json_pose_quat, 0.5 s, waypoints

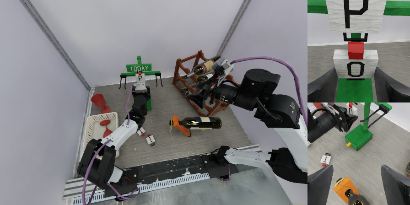R 244 -107 442, 74 62 -27, 64 -77 0, 69. L 448 107 255, 100 -9 1, -9 -100 1, 50. Camera -27 107 824, 53 -8 -84, -17 -99 -1
{"right": {"position": [0.244, -0.107, 0.442], "rotation": [0.209, -0.748, -0.271, -0.569], "gripper": 0.069}, "left": {"position": [0.448, 0.107, 0.255], "rotation": [0.036, 0.703, -0.030, 0.710], "gripper": 0.050}}

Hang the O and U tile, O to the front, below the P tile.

{"right": {"rotation": [0.208, -0.748, -0.271, -0.568], "gripper": 0.070}, "left": {"position": [0.451, 0.107, 0.255], "gripper": 0.039}}
